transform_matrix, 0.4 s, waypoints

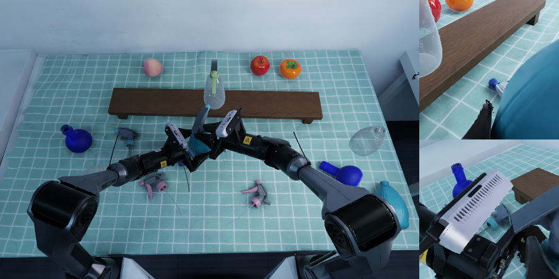R 358 11 199, 42 87 -27, 84 -48 -23, 27. L 360 15 116, 48 -82 -30, -86 -51 1, 81. Camera 22 -18 857, 43 1 -90, -1 -100 -2
right matrix: 0.327 0.845 0.423 0.358 0.130 -0.484 0.865 0.011 0.936 -0.228 -0.268 0.199; gripper: 0.027
left matrix: 0.163 -0.861 0.481 0.360 -0.253 -0.508 -0.823 0.015 0.954 0.013 -0.301 0.116; gripper: 0.081

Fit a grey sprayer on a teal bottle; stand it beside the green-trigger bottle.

right matrix: 0.336 0.858 0.387 0.348 0.143 -0.453 0.880 -0.005 0.931 -0.240 -0.275 0.189; gripper: 0.000
left matrix: 0.157 -0.868 0.471 0.358 -0.255 -0.496 -0.830 0.013 0.954 0.011 -0.299 0.116; gripper: 0.042
